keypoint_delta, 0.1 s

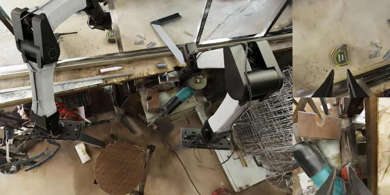R 134 720 363, -39 92 5, -17 -12 98, 32. L -191 607 609, 9 95 30, 99 -5 -16, 31. Camera 823, 0 93 37, 100 0 0

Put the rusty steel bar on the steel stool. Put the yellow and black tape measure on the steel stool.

R501504499504503499503501508 L507501506489504503479499496
